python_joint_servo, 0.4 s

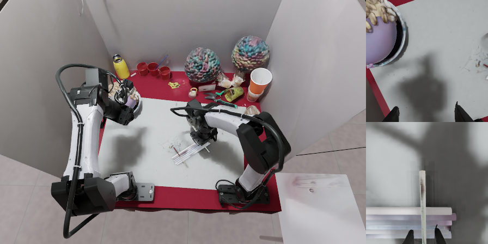R joints 36 97 55 -49 1 1, 220 -69 28, 0 0 -100, 58 -81 0, 18. L joints 9 69 72 -75 12 31, 244 233 218, 33 -16 -93, -41 -91 1, 55. Camera -129 0 877, 47 2 -89, 2 -100 -1
right.servo_j([0.634, 1.693, 0.962, -0.851, 0.013, 0.014])
right.gripper.move(0.018)
left.servo_j([0.150, 1.212, 1.258, -1.310, 0.213, 0.545])
left.gripper.move(0.055)

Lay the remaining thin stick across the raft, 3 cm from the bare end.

right.servo_j([0.617, 1.625, 1.027, -0.991, 0.011, 0.002])
right.gripper.move(0.019)
left.gripper.move(0.056)
